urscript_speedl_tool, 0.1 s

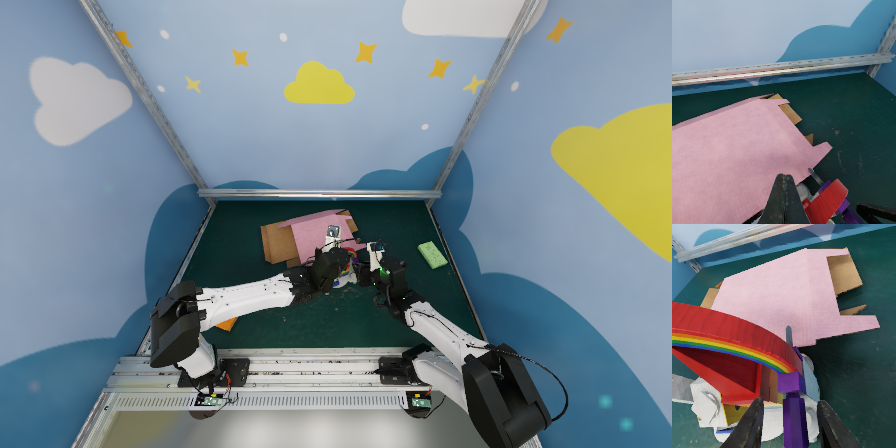R 97 681 364, -47 48 74, 88 34 34, 35. L 13 586 391, 22 34 91, 97 -4 -22, 0. Camera 800, 1 78 63, 100 -2 0

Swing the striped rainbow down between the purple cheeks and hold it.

speedl(in_tool([0.000, -0.005, -0.090, 0.03, -0.01, -0.02]), a=5) # right
rq_move(156) # right
speedl(in_tool([0.084, -0.001, -0.037, 0.00, 0.00, 0.00]), a=5) # left
rq_move(255) # left
